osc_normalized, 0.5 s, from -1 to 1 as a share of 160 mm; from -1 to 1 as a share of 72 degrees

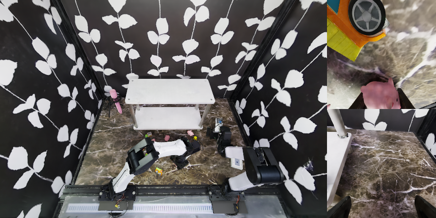R 385 -312 80, 88 -10 -46, -7 -99 8, 92. L 155 -34 19, -7 10 -99, -80 -60 0, 40. Camera -110 60 906, 63 -1 -78, 0 -100 1

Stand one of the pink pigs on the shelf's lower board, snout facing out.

[0.000, 0.000, 0.000, 0.000, 0.000, 0.000, -1.00, 0.543, -0.121, 0.449, -0.327, -0.192, -0.159, 0.17]
